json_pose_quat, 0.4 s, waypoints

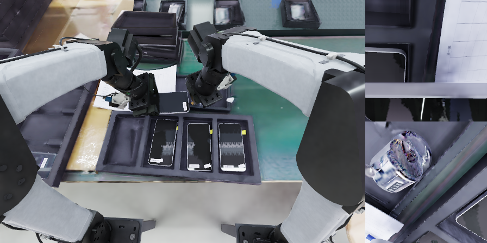R 377 -15 94, 15 23 -96, -82 -52 -25, 11. L 367 115 94, 18 -38 -91, 98 12 14, 76. Camera 50 2 551, 48 4 -88, 4 -100 -3
{"right": {"position": [0.377, -0.015, 0.094], "rotation": [0.140, -0.872, 0.469, -0.010], "gripper": 0.011}, "left": {"position": [0.367, 0.115, 0.094], "rotation": [0.198, 0.657, 0.723, -0.082], "gripper": 0.076}}

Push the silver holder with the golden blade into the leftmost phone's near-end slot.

{"right": {"position": [0.377, -0.019, 0.128], "rotation": [0.174, -0.872, 0.457, -0.020], "gripper": 0.000}, "left": {"gripper": 0.060}}
